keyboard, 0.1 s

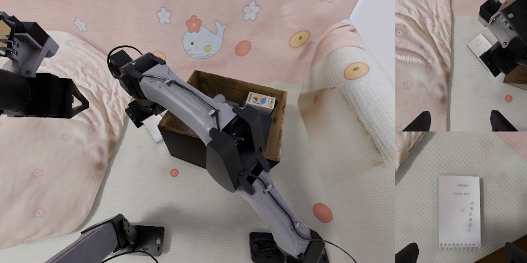R -165 456 333, -18 94 29, 79 -4 61, 90. L -272 257 216, 3 86 50, 100 0 -5, 62. Camera 565, -1 87 49, 100 1 0

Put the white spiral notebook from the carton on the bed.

R> d1 r12 s1 i1 j1
